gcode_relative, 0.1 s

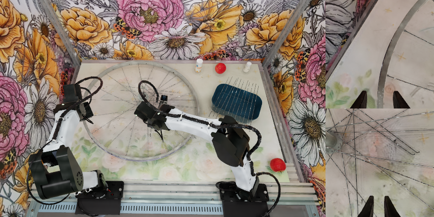R 299 51 95, 50 -2 -87, -14 -99 -6, 16. L 305 419 132, 39 32 -86, 50 -86 -9, 36. Camera -124 29 928, 51 1 -86, 2 -100 -1

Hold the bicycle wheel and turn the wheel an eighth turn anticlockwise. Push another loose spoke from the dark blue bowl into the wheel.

T1 G91 G1 X4.6 Y-8.4 Z0.0 A-0.3 B0.0 C-0.9 S16.1
T2 G91 G1 X3.4 Y0.9 Z1.5 A0.1 B0.0 C-0.7 S36.7
